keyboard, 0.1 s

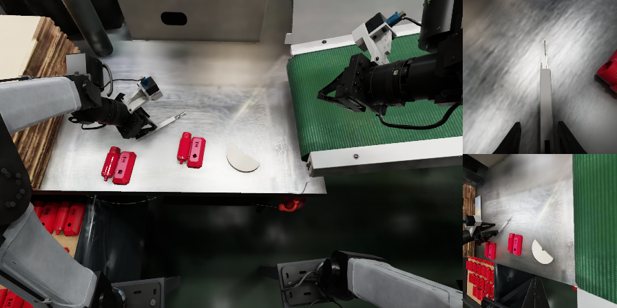R 189 325 284, -47 76 45, 85 52 1, 0. L -202 541 354, 44 83 34, 59 2 -80, 40. Camera 577, 4 90 43, 100 -5 0

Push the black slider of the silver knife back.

-
